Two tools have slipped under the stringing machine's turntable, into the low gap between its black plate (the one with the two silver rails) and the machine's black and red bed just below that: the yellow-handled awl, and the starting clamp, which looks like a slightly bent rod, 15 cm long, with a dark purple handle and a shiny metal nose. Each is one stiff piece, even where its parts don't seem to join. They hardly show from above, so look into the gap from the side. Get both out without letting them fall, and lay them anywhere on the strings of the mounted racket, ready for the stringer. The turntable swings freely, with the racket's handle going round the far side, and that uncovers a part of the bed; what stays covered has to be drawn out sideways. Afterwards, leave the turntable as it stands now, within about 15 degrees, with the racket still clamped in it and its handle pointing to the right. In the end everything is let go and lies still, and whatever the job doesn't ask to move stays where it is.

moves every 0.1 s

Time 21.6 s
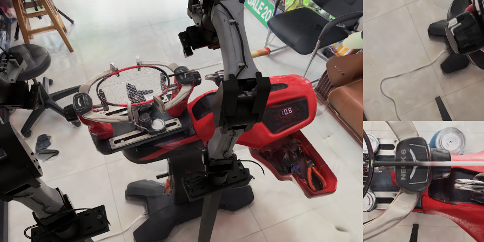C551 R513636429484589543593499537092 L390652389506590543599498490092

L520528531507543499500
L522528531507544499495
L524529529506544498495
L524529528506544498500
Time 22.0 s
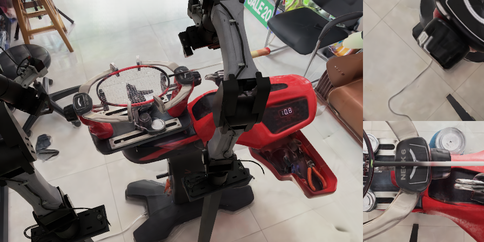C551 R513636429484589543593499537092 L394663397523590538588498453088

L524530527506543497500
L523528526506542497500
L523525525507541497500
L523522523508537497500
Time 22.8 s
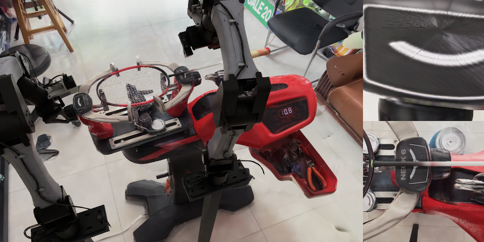C551 R513636429484589543593499537092 L403684408541589519544499410075

L519516506503511495491
L516513502501507494490
L515509500500505494494
L514505498500503494500
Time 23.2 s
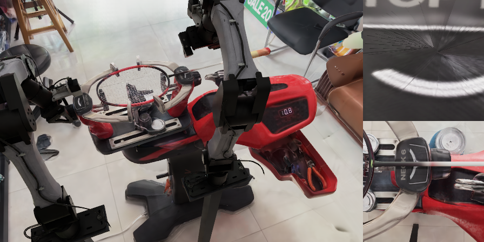C551 R513636429484589543593499537092 L404687409541589518539501408064

L513504497500501494500
L514502494500500494500
L515499491500498494500
L517495488500495494500
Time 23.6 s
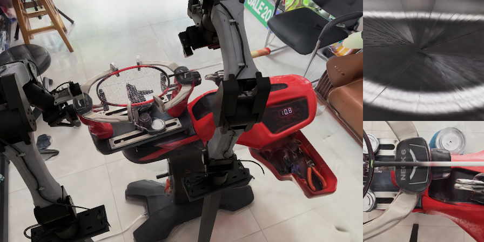C551 R513636429484589543593499537092 L405691408541589518539500408063

L518490486501493494500
L521487480501490494500
L524487476500489494500
L527487473500487494500
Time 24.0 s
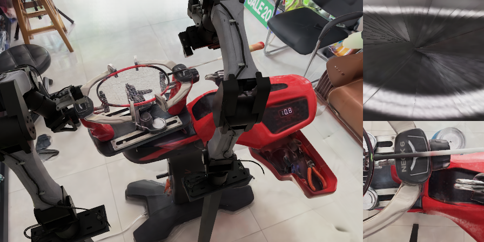C551 R513636429484589543593499537092 L408691403539589523549501413063

L528487473500485494500
R500505500500500500495 L529487474501484495500
R500510500500500500495 L530488476501484495500
R500521500500500500487 L530489478502483495500
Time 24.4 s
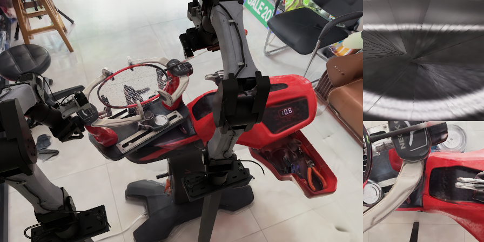C551 R513639429484590541593500537086 L414690394535589529562501421063

R501527500501500501489 L529490479502483495500
R501535500504500501479 L529491480501482495500
R501540503505500501484 L529491482501482495500
R500549504506500502477 L529492484501481496500
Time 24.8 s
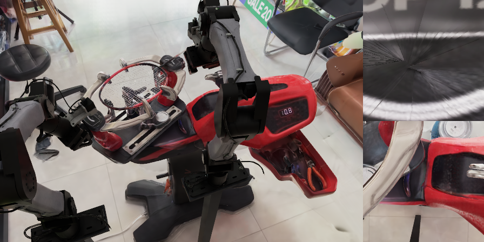C551 R514652427485592537593501536063 L421690387531589534572501431063

R500554507507499502485 L529493485502481496500
R500559508508499502484 L529493486502480496500
R499557509509498503491 L529493488502480495500
R498555510509498503493 L529493490502479495500
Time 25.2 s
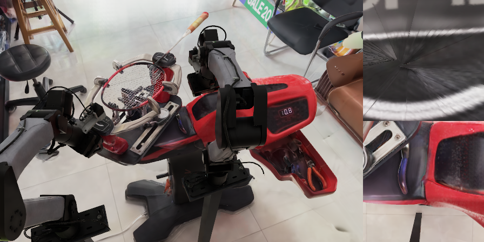C551 R515679424485593535593502536041 L431690380523589538584502445063

R497554510510497503500 L528493492503479496500
R495554510510497502500 L528493494504478496500
R494554509509497502500 L527493496504478496500
R494549510509497502500 L524493499504478496500
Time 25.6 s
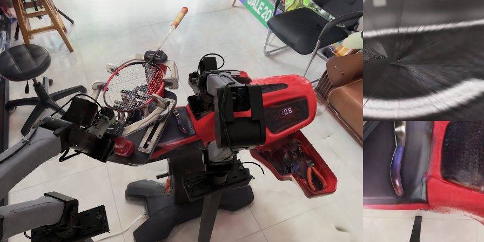C551 R515700421484592535593502537039 L441690376517589541591503458063

R493546511508496502500 L522493501504478496500
R493537511508496502500 L518493503504479497500
R492529512508497502500 L516493504504481497500
R492519512508497502500 L512492505504484497500
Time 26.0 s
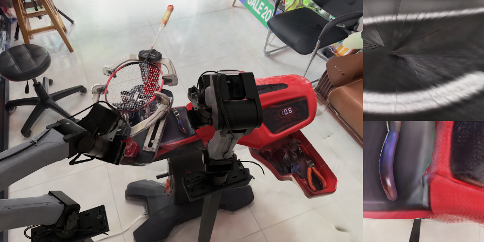C551 R515715420484592536592501538039 L447691374511589544596503472063

R492513510507497502500 L511489507505486497500
R493505509505497502500 L510488508505489497500
R494501506504497501500 L509488508504492497500
R494499504503497501500 L508488508504495497500
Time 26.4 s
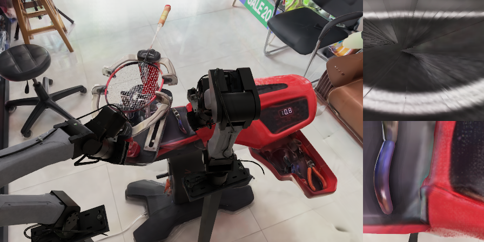C551 R515717423483590540592500539039 L448691374506589545598503481063

R494500501501497501500 L507488507504497497500
R495501499 L506488507504498498500
R495501498 L506488507504499498500
R496501498 L506488507504499498500
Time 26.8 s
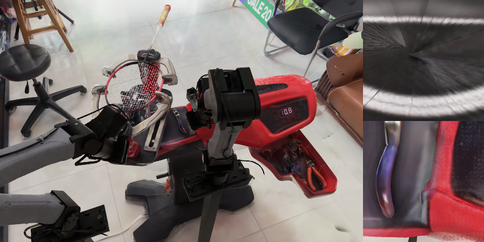C551 R514717423483590541592500540039 L448691374505589546599503483063

R497501498 L506488506503500498500
R498501499 L505491505503500498500
L504494504
L502498502
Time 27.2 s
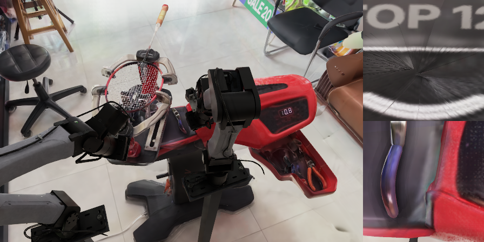C551 R513717423482590540591500541039 L449688375506587548599502483063

hold
hold
R498502502501501500500
R495503504
R489507509501503501500
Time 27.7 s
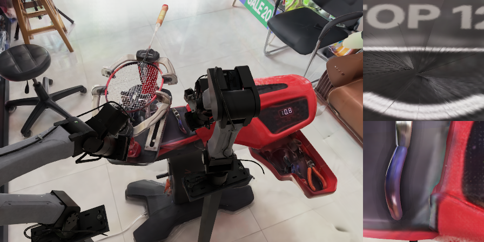C551 R512718423480590540590501543039 L449688375506587548599502483063

R485509515502505501500
R480512523503507501500
R477510532506509501500
R478507539508510500495
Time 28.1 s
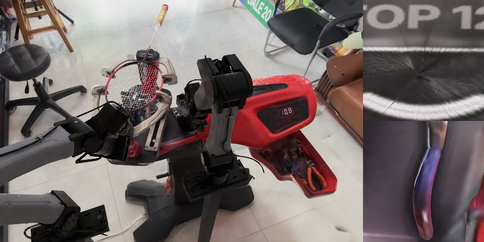C551 R505725422479591535590504544039 L449688375506587548599502483063

R479504545511511501495
R484503541511511501500
R489504535509511500500
R496504527508509500500
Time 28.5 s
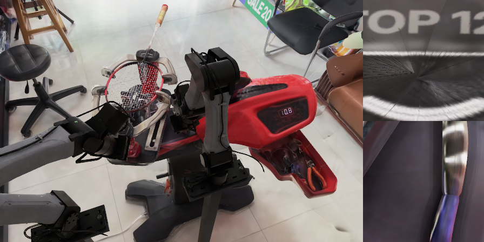C551 R498730429480590539592503540035 L450688376507587549599502483063

R500503524507508500500
R502504519506507499500
R503504516505506499500
R503502516505505499500
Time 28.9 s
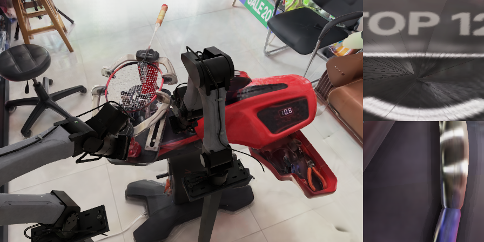C551 R497733431480589541592503538035 L450688376507587549599502483063

R503501515505505499500
R503499514505505499500
R504499513504505498500
R504498512504505498465
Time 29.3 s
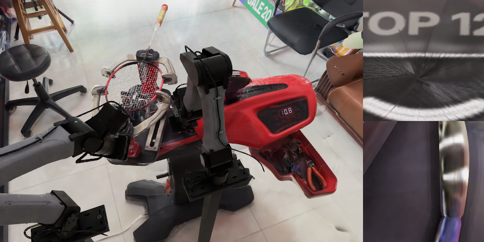C551 R497734432479588543592503538035 L450688376507587549599502483063

R505498510503505498465
R503498510503504499485
R505498510503505498486
R504498509503504498486
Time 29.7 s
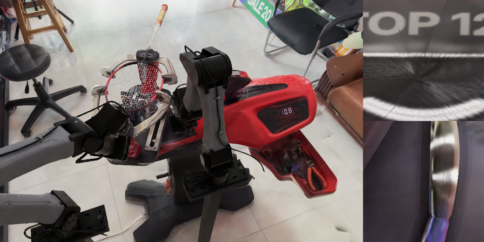C551 R497734433480588543593503537015 L450688376507587549599502483063

R504497508502503498490
R504497506
R506496501
R509496495
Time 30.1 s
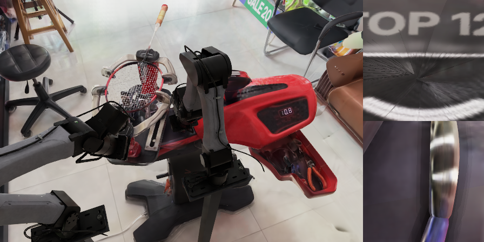C551 R498734434483587546594500534015 L450688376507587549599502483063

R514495487
R519494480500498501490
R522488478500497501490
R519482482501495502490
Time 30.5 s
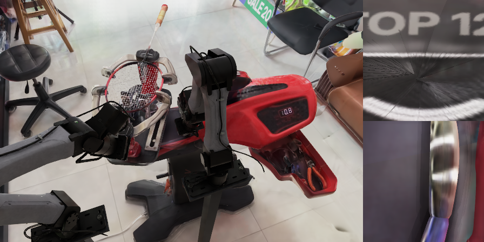C551 R504734430486588545595499532015 L450688376507587549599502483063

R514471489502494502490
R511464490500493503490
R509462490498493503490
R507465489495493502490
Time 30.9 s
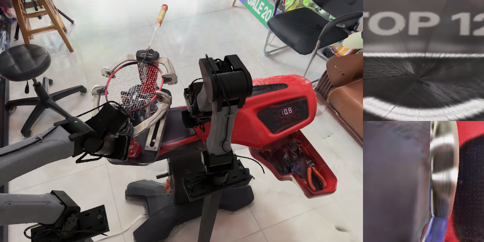C551 R511721431486585551595497531015 L450688376507587549599502483063

R503474489494493502490
R499480491494493502490
R497489490495494503490
R495493490496495503490
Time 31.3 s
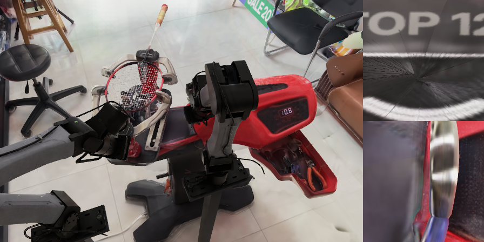C551 R513716430486587547595497533015 L450688376507587549599502483063

R494494493498495503490
R494492497500495504490
R494491499501496504490
R493490500502496504490
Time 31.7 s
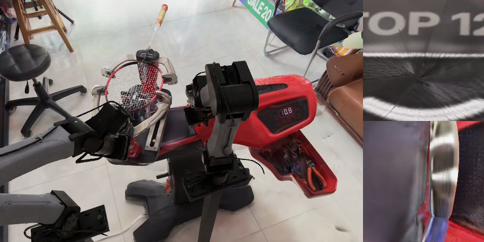C551 R513716429485588545594498534015 L450688376507587549599502483063

R494491501502496504490
R496495501501497503490
R498498500
hold
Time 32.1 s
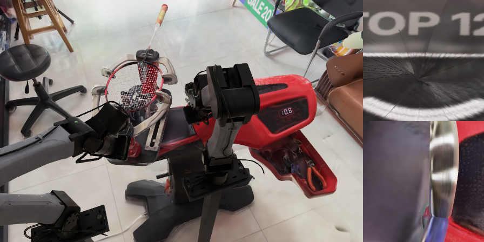C551 R512715429482587545593501536015 L450688376507587549599502483063

hold
hold
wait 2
R501493501
R501487501
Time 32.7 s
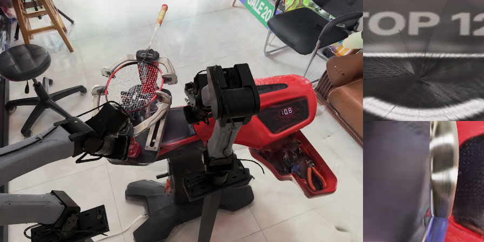C551 R511714429481587545593501537015 L450688376507587549599502483063

R501473501
R502464500
R502470497
R503471493496501499490
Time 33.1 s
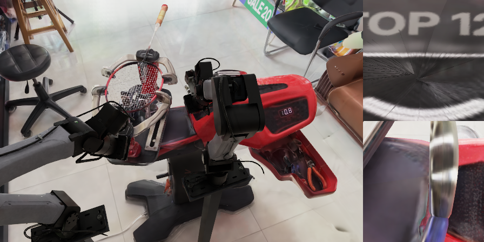C551 R511701432481584550593500537015 L450688376507587549599502483063

R503473488494500499490
R503467488494500499490
R503474491495500499490
R502473492495500499490
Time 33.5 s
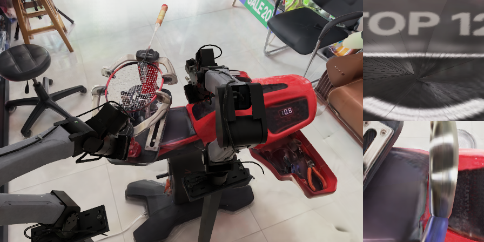C551 R512689432481585550593500537015 L450688376507587549599502483063

R503474490494500499490
R503466491495500499490
R502472493496500499490
R499472493496499499490
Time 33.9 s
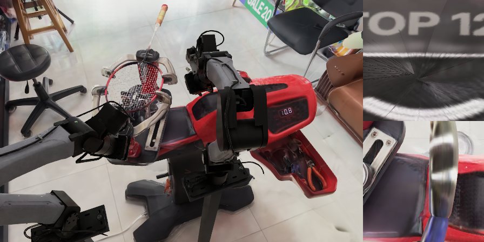C551 R512677432481585549593500537015 L450688376507587549599502483063

R496473491495499499490
R493468493495498499490
R484468495496496499490
R475473495495493499490
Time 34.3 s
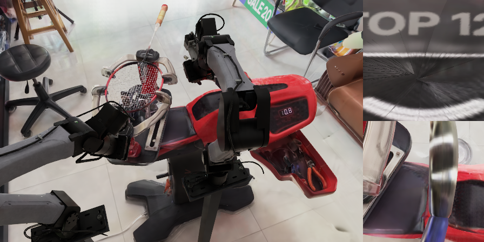C551 R509664432479584550592499540015 L450688376507587549599502483063

R474485494493494499490
R471495496493493498490
R466500497494491497490
R465502499495490497490
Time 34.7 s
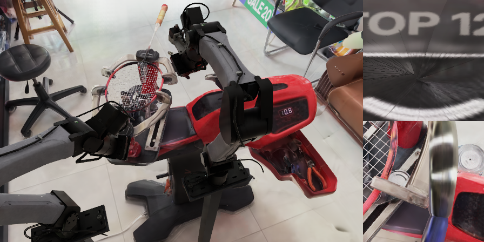C551 R500658431473585545587501550015 L450688376507587549599502483063

R463504502496488497490
R462506504497487498490
R464508504498487498490
R461510504499485498490
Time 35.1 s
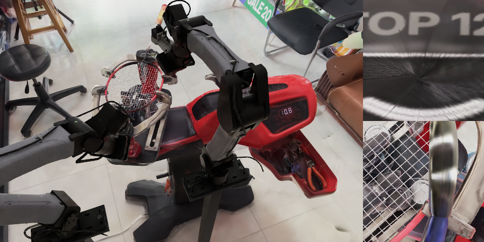C551 R488658431468587538579501562015 L450688376507587549599502483063

R457510505500484498490
R462508506500486499490
R462512508501487500490
R463515508502489501490
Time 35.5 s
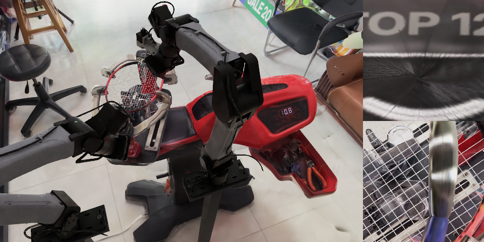C551 R478661431465588532569501572015 L450688376507587549599502483063

R466520508502492501490
R470523508502494502490
R479523508502497501490
R485526505
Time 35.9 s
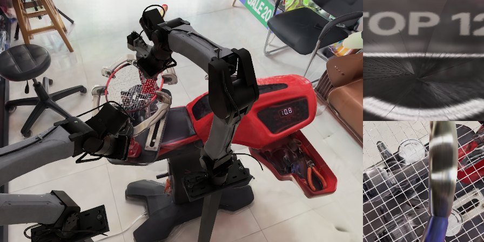C551 R470664432462587532564500577015 L450688376507587549599502483063

R489525503
R492523502
R493519502
R494518502
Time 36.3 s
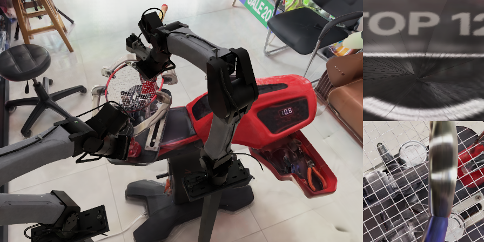C551 R469666433461586532563500577015 L450688376507587549599502483063

R494517501498500499520
R495517501498500499520
R495518500498500499517
R496519499497500498500
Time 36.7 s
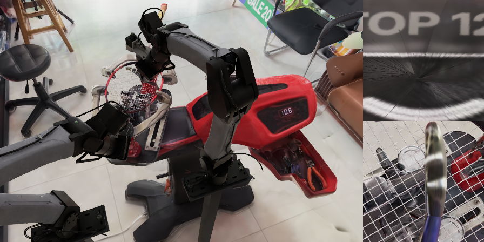C551 R469666434460586533563499577033 L450688376507587549599502483063

R497518497496500498500
R498513498497500498500
R501502498
R503493498
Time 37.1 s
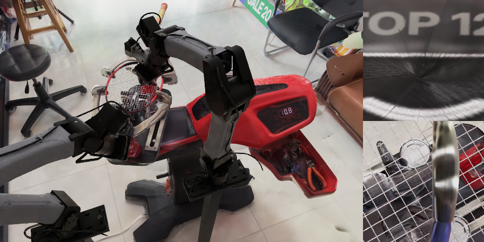C551 R468670433462587530563500578033 L450688376507587549599502483063

R507482496500502500500 L499501500500501500500
R511471494500503500500 L498501500
R521460492500507500505 L495500500500503500500
R530452492501510500505 L492500501500505500500
R531457491501510500500 L492501501500505501500
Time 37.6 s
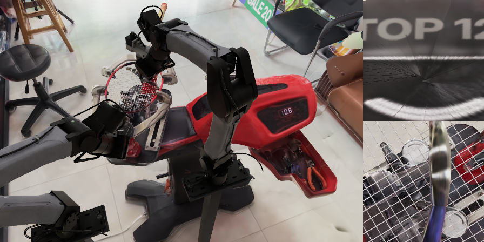C551 R470663432462587531565502576037 L449687376510587549598499482063

R539462491501514499506 L490504500499506502500
R544467491500517498506 L487506500499507503500
R547469491499518498500 L485507500499507503500
R550466492500520498507 L480506501499508504500
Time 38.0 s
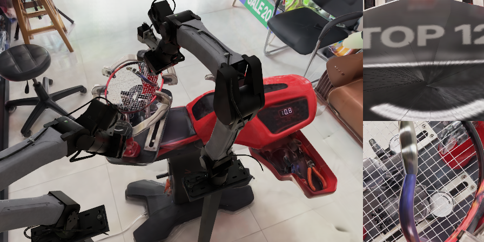C551 R479655430465587535575503566044 L447686377514587548597497476063

R551465491501520498507 L478506502500509504500
R550467490501520497500 L479506502500509504500
R551468489501520497505 L475506504500512505500
R551468488500521497500 L473506506500515505500
